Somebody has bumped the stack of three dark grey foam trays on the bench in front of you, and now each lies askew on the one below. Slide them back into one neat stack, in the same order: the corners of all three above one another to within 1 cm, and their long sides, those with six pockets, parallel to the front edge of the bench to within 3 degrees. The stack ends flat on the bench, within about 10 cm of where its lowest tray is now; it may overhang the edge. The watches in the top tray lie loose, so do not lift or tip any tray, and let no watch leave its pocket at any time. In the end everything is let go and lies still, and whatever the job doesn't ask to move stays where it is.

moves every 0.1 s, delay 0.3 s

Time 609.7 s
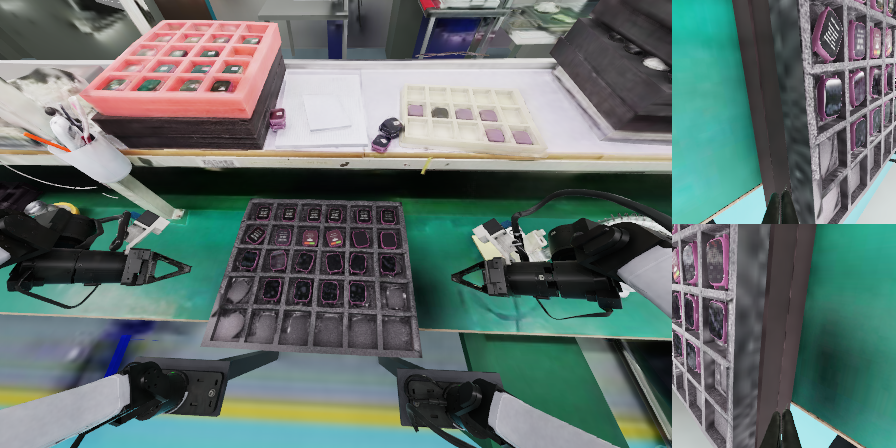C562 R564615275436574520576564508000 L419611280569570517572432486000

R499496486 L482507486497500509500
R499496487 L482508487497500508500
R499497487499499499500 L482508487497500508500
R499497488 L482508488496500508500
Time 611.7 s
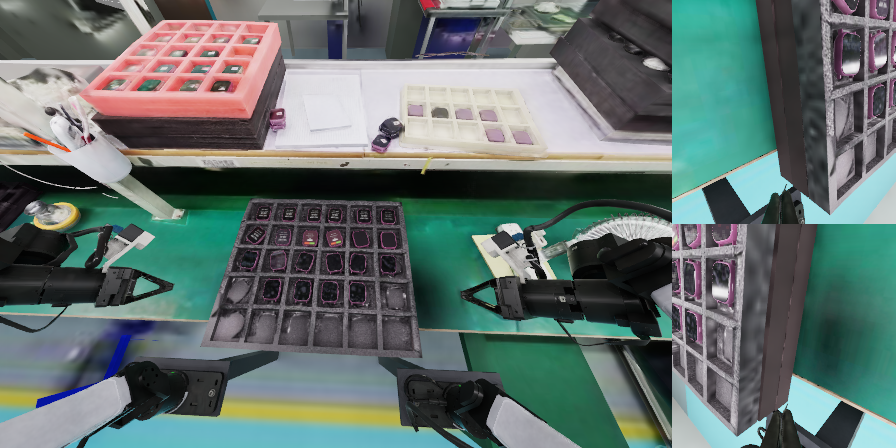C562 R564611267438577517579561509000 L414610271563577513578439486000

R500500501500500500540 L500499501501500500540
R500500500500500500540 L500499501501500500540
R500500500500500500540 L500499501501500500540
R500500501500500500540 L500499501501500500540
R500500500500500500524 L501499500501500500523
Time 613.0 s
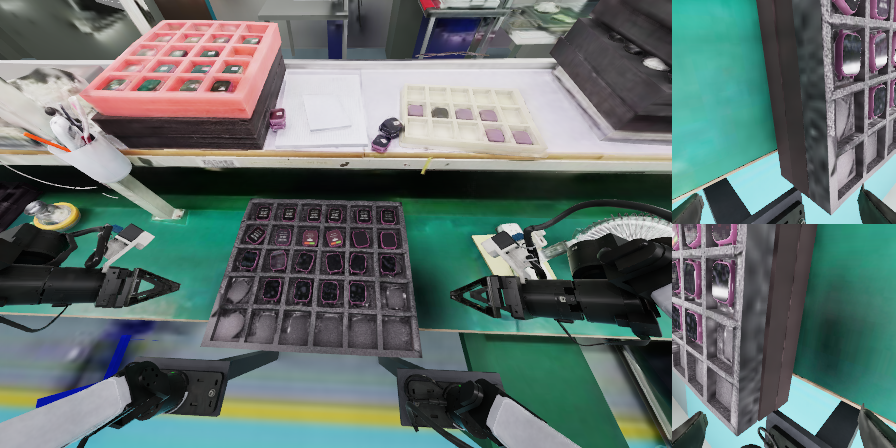C562 R564611267438577517578561509091 L414611272562577514578439486091

hold
hold
hold
hold
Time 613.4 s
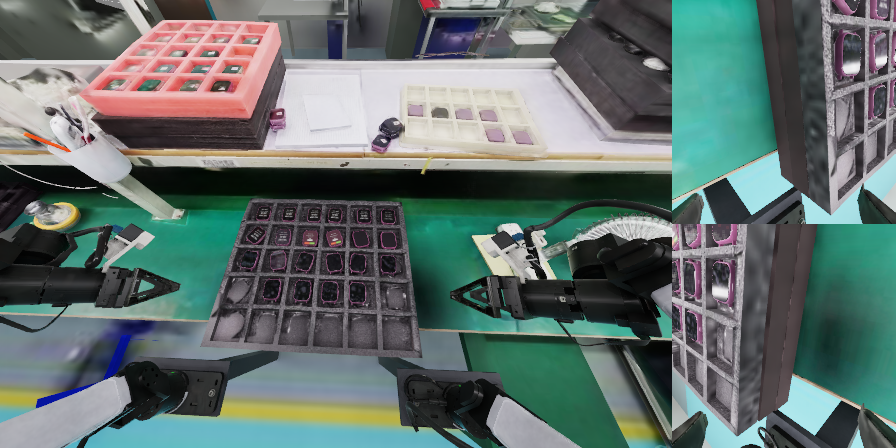C562 R564611267438577517578561509091 L414611272562577514578439486091

hold
hold
hold
hold
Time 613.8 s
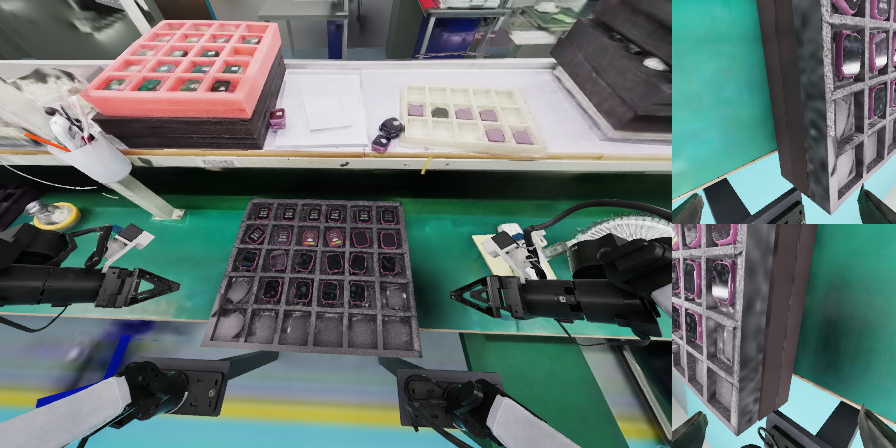C562 R564611267438577517578561509091 L414610272562577514578439486091

done
